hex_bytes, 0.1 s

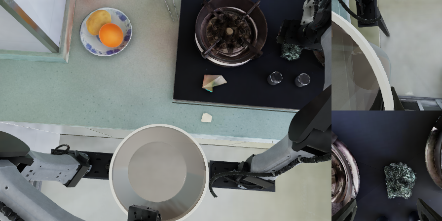R 396 710 353, 9 94 33, 97 -1 -23, 87. L -22 619 -150, 34 93 10, -10 14 -99, 12. Camera 816, 0 98 18, 100 0 0

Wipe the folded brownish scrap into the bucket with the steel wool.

80481F8087FB7F880E0F17FB81D7FE7F680B813FFF
